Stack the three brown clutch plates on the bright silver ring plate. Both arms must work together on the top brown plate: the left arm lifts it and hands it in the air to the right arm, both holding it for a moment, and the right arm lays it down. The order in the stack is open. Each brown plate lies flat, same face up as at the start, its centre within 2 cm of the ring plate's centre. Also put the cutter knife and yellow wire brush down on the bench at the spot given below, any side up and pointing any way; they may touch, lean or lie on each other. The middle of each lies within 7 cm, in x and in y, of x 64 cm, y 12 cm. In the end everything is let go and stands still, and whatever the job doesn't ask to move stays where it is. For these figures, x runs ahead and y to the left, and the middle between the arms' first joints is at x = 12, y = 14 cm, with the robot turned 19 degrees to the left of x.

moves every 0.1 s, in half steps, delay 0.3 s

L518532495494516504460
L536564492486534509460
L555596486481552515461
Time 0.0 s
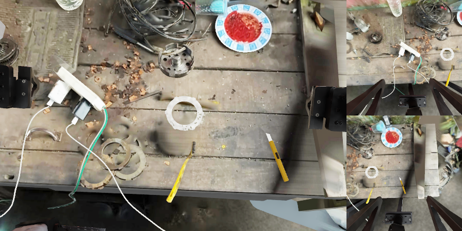C570 R572628303503587549600500494092 L425630315504589545600499491092

L563602483483562519481
L563602485485566521490
L561598485487568521500
L558598489489568521500
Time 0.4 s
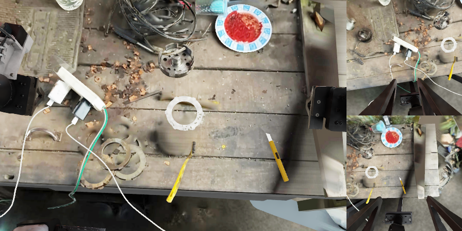C570 R572628303503587549600500494092 L433645313510595531596500472035

L558604489487568521500
L556612492483570521500
L556616492481570523500
L554614492481568521500
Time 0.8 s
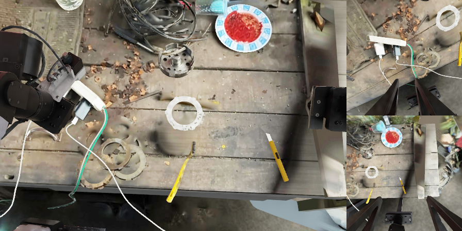C570 R572628303503587549600500494092 L444662310511598519581503441034

L554610490481566521500
L544592490485556519500
L534578490487548517500
L516546491492532510500
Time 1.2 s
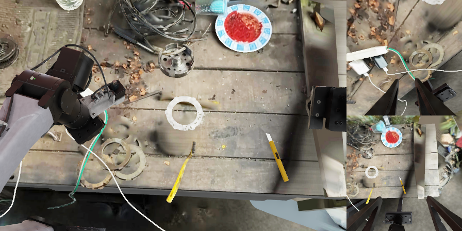C570 R572628303503587549600500494092 L454681308505600504556500417034

L502524492494520508500
L493510488494512506500
L491508484494508506500
L491508484492508506500
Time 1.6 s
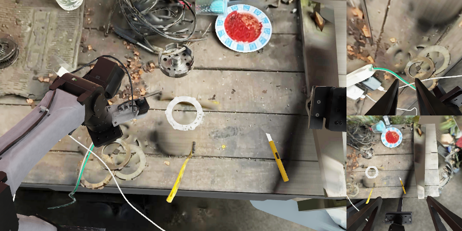C570 R572628303503587549600500494092 L460690309502600501541500409034

L491508482492506506500
L491508482492506506500
L491508482492506506500
L489508482492506506500
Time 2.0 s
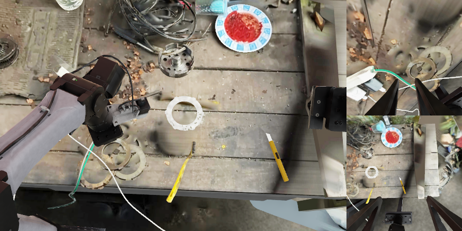C570 R572628303503587549600500494092 L460690310502600502540501408034

L489508480492506506500
L489508480492506506500
L489508480490506506500
L489508480490506506500
L489508480490504506500
L489508480490504506500
L489508480490504506500
L489508480490504506500
L489508480490504506500
L489508480490504506500
L489506480492504506500
L491506480492504506500
L493504482494502506500
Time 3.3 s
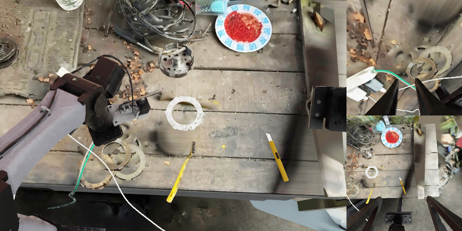C570 R572628303503587549600500494092 L460690310502600502539501408034

L493502484494502504500
L495502484494502504500
L495502484494502504500
L495502486494502502500
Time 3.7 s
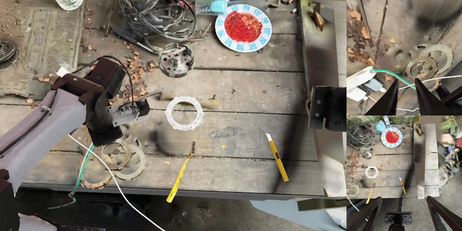C570 R572628303503587549600500494092 L459690309501600501538501408034

L497524482494496502500
L497548476494490502500
L499556480496490502500
L504548494500490500500
L510534508504492498500
L509528512506494498500
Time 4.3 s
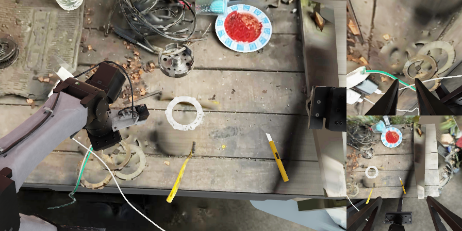C570 R572628303503587549600500494092 L458696305498600496539497408034

L508528508506494498500
L506528506504494498500
L506524506504494498500
L506520506504494498500
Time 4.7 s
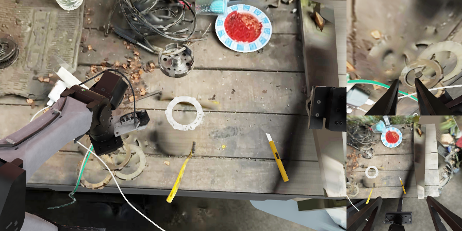C570 R572628303503587549600500494092 L458701305499600497540497408034

L506518504
L506518504
L506518504
L506518504
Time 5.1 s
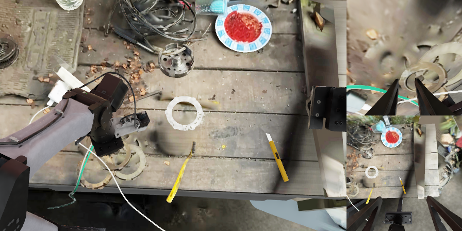C570 R572628303503587549600500494092 L458702305499600497540498409034

L506518504
L506518504
L506518504
L506518504
L506518504502496500466
L506518504502496500466
L504518502502496500486
L506518502500496498487
L504518502500496498487
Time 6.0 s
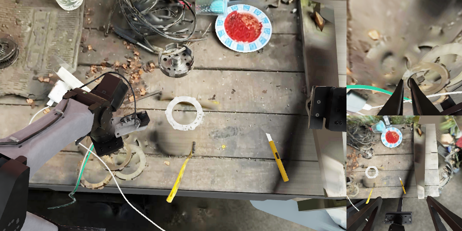C570 R572628303503587549600500494092 L458702306498600497541498409013

L506518502500496500487
L504516502
L504518502
L506518502
L504518502
L506518502
L506518502
L504518502
L506516502
R500500500500500500460 L506508504
R500500500500500500460 L506500506
R500500500500500500463 L513494519
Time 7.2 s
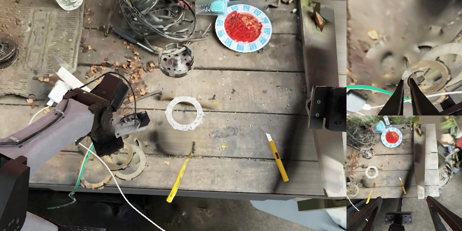C570 R572628303503587549600500494092 L458702306498600497541498409013

R500500500500500500483 L522488535
R500500500500500500491 L530474553502492498490
L537460564504490498490
L530426549504460498490
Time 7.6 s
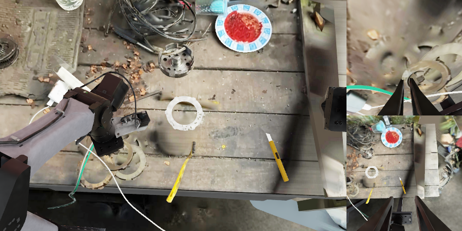C570 R572628303503587549600500494037 L459702307498600496541497409013

L521400529500432500490
R466520504506498502500 L518390509496410500490
R430538507514494505500 L518388499494400500490
R396554509522492507500 L538406492494394500490
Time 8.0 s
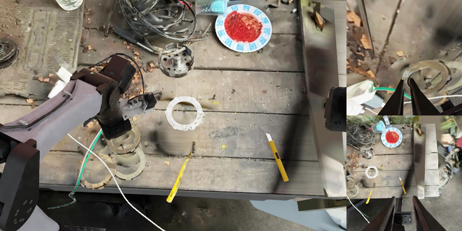C570 R572628303503587549600500494036 L463695317500600500551500414013

R391544515532496509500 L556426490492390500490
R391536527540502510500 L578452489492390500490
R393536535543506512500 L588474492490392502490
R394538541543508514500 L580482492492402502490
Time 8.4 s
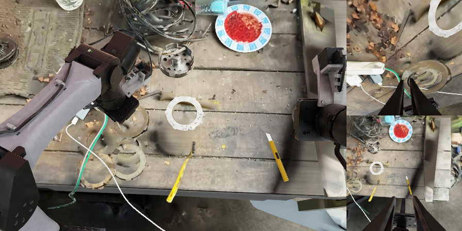C570 R556639301495587549600503505036 L469680320502600501584499445013

R396534543545510516500 L568482497496414500490
R396528545545510518500 L536482496498438500490
R394524547547510520500 L516482495498458500490
R400518550545512520500 L504486496498474500490
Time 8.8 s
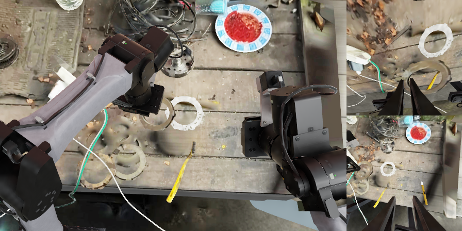C570 R536652302488580558599505513036 L483678319501600498599499485013

R406516556543512520500 L502488498498484500490
R429510559533514517500 L504488500500490500490
R446502554525514515500 L506488500500492500490
R458494552521514513500 L506486500500492500490
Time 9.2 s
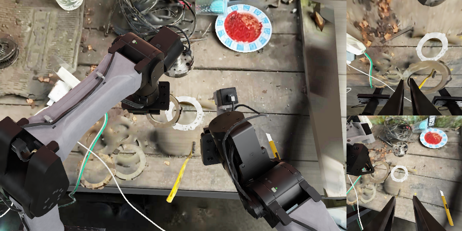C570 R518662304482571568598508518036 L485678319500600498600499500013

R462498546517512511500 L506486500500494498490
R462504542514510507500 L506486502500494498490
R464504540512508507500 L506488502
R468498537512508507500 L506488502
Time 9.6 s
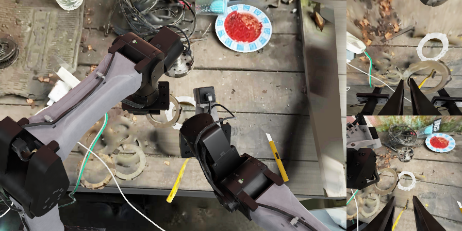C570 R510667310482566573598509516036 L485678318500600497600500501013

R472492535512508507500 L506486502
R479482529512506507500 L506488502
R485472523512506509500 L506486500
R489466521512506509500 L506488500
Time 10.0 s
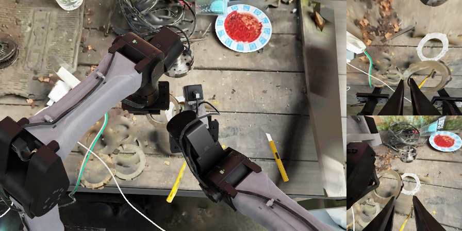C570 R506672313483566573599509515036 L485678318500600497600500501013

R491468518512506507500 L506488500
R491470516510506508500 L506488500
R491470516510506508500 L506488500
R491470516510504508500 L506488500
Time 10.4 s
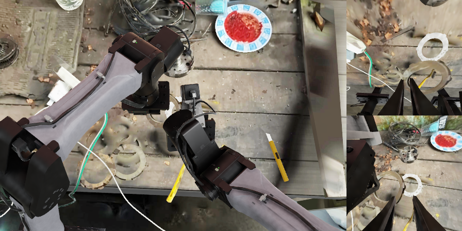C570 R505672314483566573598509515036 L485678319500600497600500501013

R491470516510504508500 L506488500
R491470516510504506500 L504492500
R493472516510504506500 L502496498
R491472516510504506500
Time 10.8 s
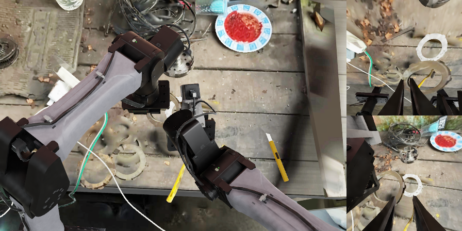C570 R505672314483565574598509514036 L485677319501600498600499502013

R493472516510504506500
R493472516510504506500
R493472516510504506500
R493472514510504506500
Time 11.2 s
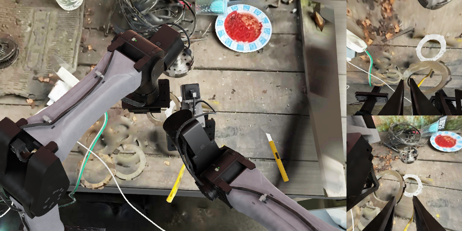C570 R505672314483565574598510514036 L485676319501600498600499503013

R493472514510504506500
R493474514508504506500
R493476512508504506500
R493476512506504506500
R494478510506504504500
R494480510506504504500
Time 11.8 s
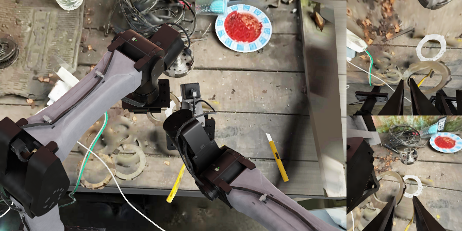C570 R505671315483564575598510514036 L485676319501600498600500503013

R494482508506504504500
R494484508506504504500
R494484508506504504500
R496484508504504504500
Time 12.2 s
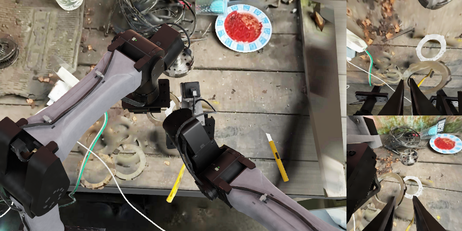C570 R505671315483564575598510514036 L485676319501600498600499503013

R496484508504504504500
R491492518508504504500
R487500525510504504500
R485502529512504503500
R489504527512502503500
R493504522510502504500
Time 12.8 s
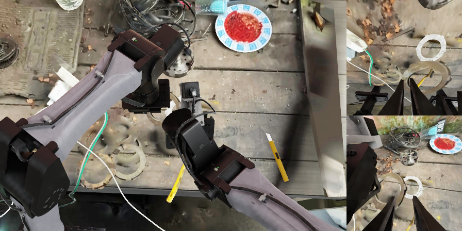C570 R504671316483563576599510514036 L485676319501600498600499503013

R499506518508502502500
R501516514
R503520512
R504524510
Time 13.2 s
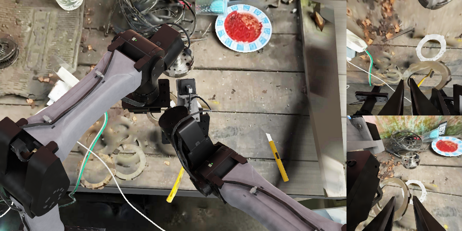C570 R502671319481560578598513514036 L485676319501600498600499503013

R508520508
R508514506
R510510506
R510512504
